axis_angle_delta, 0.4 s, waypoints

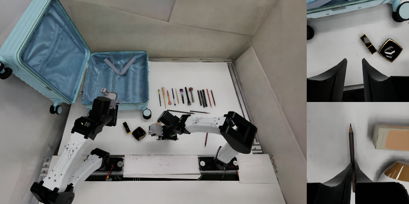R 143 -39 17, -2 41 -91, 100 2 -1, 6. L 198 248 189, 66 -11 -74, -18 -98 -1, 28. Camera -168 40 965, 51 0 -86, -1 -100 0

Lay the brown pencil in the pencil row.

right position: 0.2 -0.5 3.3; rotation: -0.20 0.13 -0.97 1.5; gripper: 0.0
left position: 0.0 0.0 0.0; gripper: 2.8
